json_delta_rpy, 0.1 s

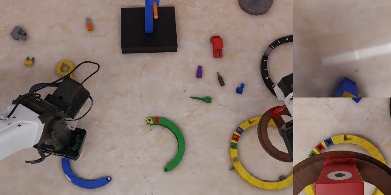R 203 -281 171, 39 18 -90, 43 -90 0, 12. L 206 185 20, 2 -1 -100, -24 -97 0, 34. Camera -6 -1 845, 39 0 -92, 0 -100 0

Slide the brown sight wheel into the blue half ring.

{"right": {"grip": 0.00}, "left": {"position": {"x": -0.7, "y": 0.5, "z": -0.2}, "grip": 0.37}}
